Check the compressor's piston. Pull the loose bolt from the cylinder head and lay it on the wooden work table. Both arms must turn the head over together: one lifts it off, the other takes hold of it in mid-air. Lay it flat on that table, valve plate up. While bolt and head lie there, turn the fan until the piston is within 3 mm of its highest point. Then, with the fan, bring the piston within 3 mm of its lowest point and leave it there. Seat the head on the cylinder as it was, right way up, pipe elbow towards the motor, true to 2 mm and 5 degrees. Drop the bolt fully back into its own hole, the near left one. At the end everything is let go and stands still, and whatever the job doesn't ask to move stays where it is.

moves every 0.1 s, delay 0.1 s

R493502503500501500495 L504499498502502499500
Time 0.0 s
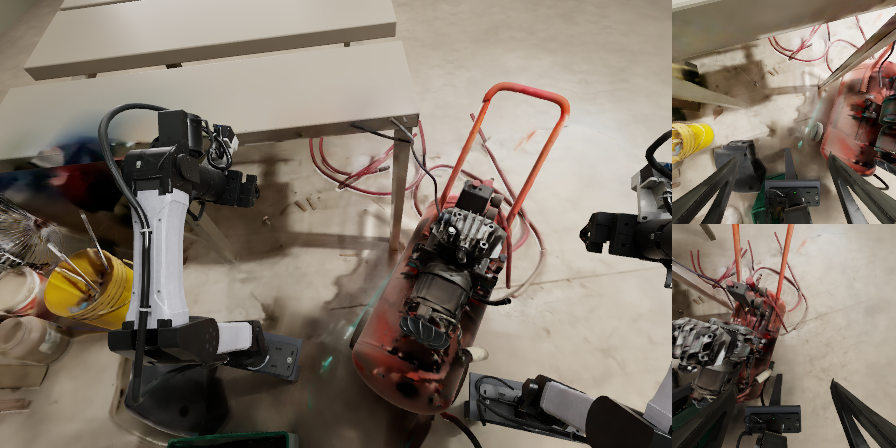C560 R603645320511586549598499479092 L433649357511588545598499480092

R486504506499502500495 L508498495503504498500
R473507512499506500485 L514496491506507495490
R464508518500510500487 L520492488509510493490
R456511521499515501479 L528490484512513491486
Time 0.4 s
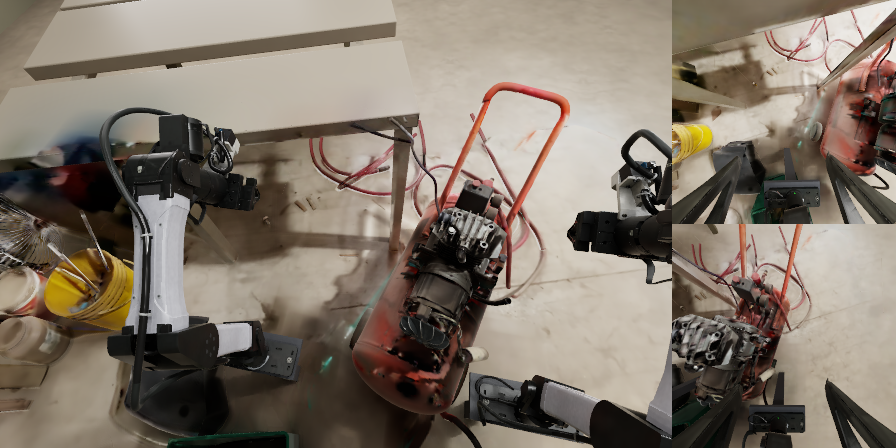C560 R594648323510588547598499482075 L434650355514587548597497477083

R454513522499519501484 L534489482513516489491
R454516526499521500478 L537489479513518488486
R454517527499523500484 L539489478513519487490
R455514528500523500479 L537490480512519488488
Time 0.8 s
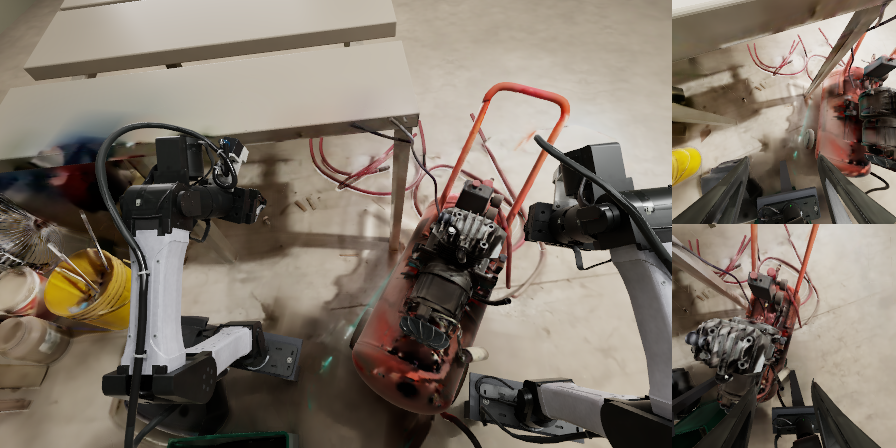C560 R575655330513590540596498473045 L444647349529577557592493462065

R456508529502523500486 L534491481511517489492
R462502525504520500484 L530492484509515491492
R467500523505518500490 L526493486507513492495
R477497518505515500492 L521494489506511493495
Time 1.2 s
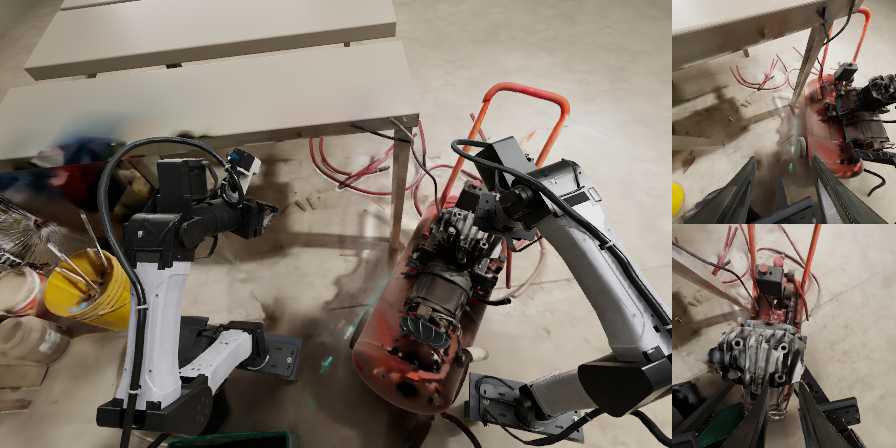C560 R560660338520592534591495459023 L452645344544568559585490449054

R483496515505512500500 L517495491505509494500
R492494510505508500500 L513496493503507495500
R497493507505505500500 L510496495502505496500
R499492505504503500500 L508496497502504497500
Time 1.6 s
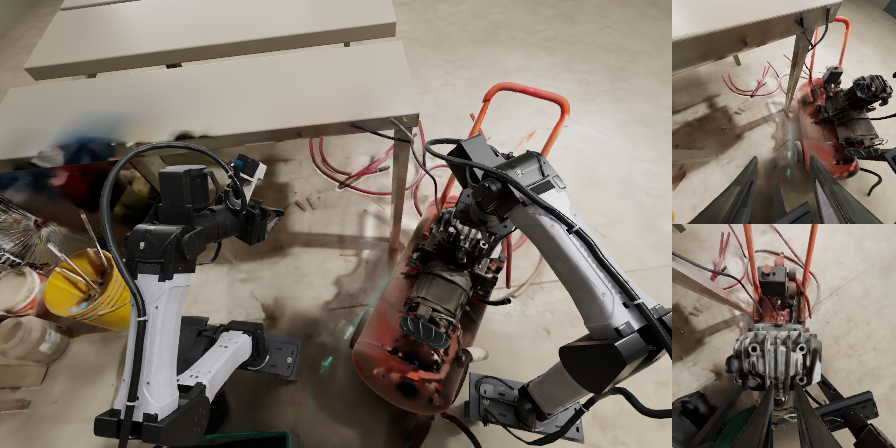C560 R556661341523591533587496452019 L455645343549564559582488444051

R499492505504502499500 L506496497502503498500
R499492505504502499500 L506496497501503498500
R499492505504502499500 L505496498501503498500
R499495504503501499500 L504497499
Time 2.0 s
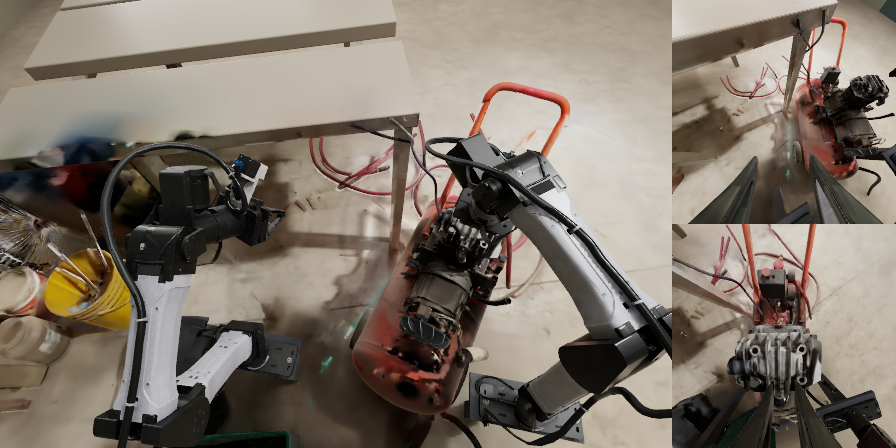C560 R556660341523591535587497450019 L456644342550564558581488443051

R499498502 L503497499
L502498499
hold
hold
